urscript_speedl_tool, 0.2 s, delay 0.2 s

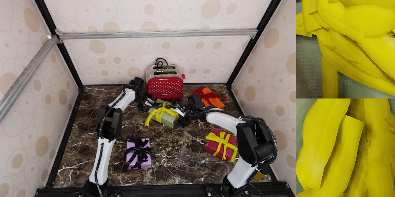R 185 797 514, -42 82 38, 51 -13 85, 71. L 22 802 607, 60 79 13, -44 46 -77, 70. Camera 877, 0 77 64, 100 0 0

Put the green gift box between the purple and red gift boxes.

speedl(in_tool([-0.099, -0.097, -0.085, 0.33, -0.03, -0.44]), a=5) # right
rq_move(69) # right
speedl(in_tool([0.160, 0.138, -0.012, 0.28, -0.28, -0.39]), a=5) # left
rq_move(72) # left
